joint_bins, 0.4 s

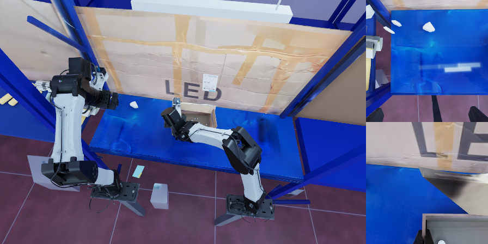R joints 56 117 81 -4 32 35, 375 90 131, 80 25 -55, 19 -97 -17, 3. L joints 12 77 98 -84 6 12, 277 352 319, 46 0 -89, -3 -100 -1, 95. Camera -176 0 938, 54 4 -84, 11 -99 3

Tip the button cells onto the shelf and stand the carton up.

121 103 117 151 104 166 0 128 128 128 128 128 128 255
